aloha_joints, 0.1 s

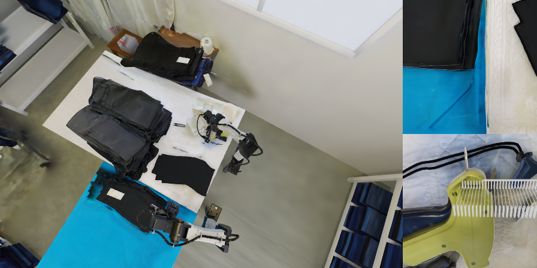R joints -21 87 67 -70 0 -106, 240 -322 118, 0 -1 -100, 100 -9 0, 62. L joints 12 76 97 -84 7 12, 271 267 307, 45 -2 -89, -2 -100 1, 94. Camera 148 72 1364, 13 -26 -96, -89 -45 0
[0.214, 1.334, 1.698, -1.474, 0.123, 0.206, 1.00, -0.362, 1.516, 1.171, -1.221, 0.006, -1.849, 0.66]

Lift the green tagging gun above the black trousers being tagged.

[0.214, 1.334, 1.698, -1.474, 0.123, 0.206, 1.00, -0.342, 1.508, 1.138, -1.159, 0.042, -1.817, 0.65]
